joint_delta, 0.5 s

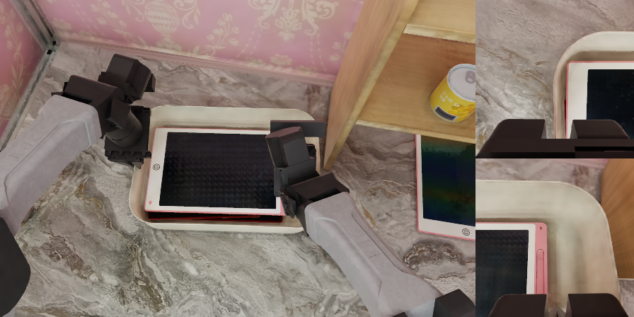R joints 32 131 99 -22 17 16, 480 -60 23, 63 3 -78, 15 -99 7, 0. L joints -8 126 107 -58 -5 -17, 439 246 65, 24 4 -97, 16 -99 -1, 3. Camera 165 -6 775, 42 8 -91, 19 -98 1

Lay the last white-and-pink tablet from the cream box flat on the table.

R512481481531477529500 L500500500500500500497
